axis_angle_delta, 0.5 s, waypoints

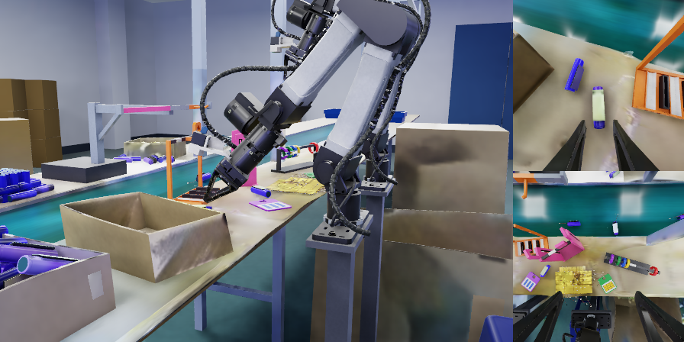R 272 -264 303, 45 1 -89, 1 -100 -1, 93. L 281 235 44, 63 26 -73, 37 -93 -2, 38. Camera -165 1025 258, 39 -90 -18, -92 -39 0

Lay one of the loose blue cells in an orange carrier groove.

left position: 0.7 0.3 0.6; rotation: 0.08 -0.86 0.50 3.7; gripper: 3.8
